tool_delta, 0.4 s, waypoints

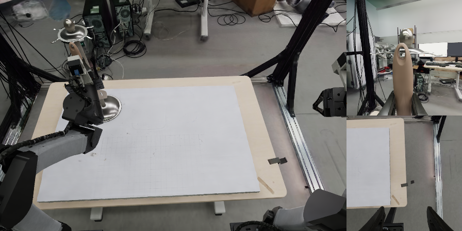R 400 464 341, 0 87 50, 100 0 1, 59. L -286 474 513, -32 -30 90, 94 3 35, 22. Camera 810, 0 83 56, 100 0 0

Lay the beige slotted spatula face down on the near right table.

R500500500500500500501 L511497485498503498478
